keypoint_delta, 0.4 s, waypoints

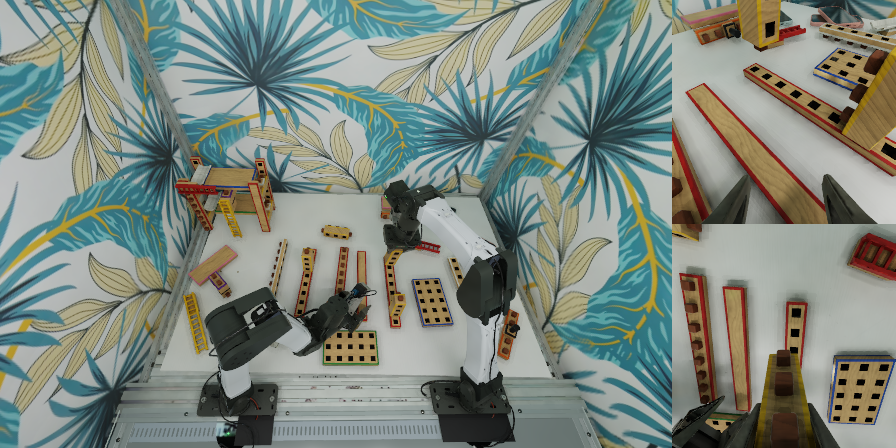R 194 746 495, -8 100 5, 100 8 3, 31. L 91 844 368, 65 43 62, 68 2 -73, 53. Camera 896, 1 78 62, 100 -2 0

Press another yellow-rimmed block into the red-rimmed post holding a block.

R497546498553506481492498478 L501493498507477510496482512
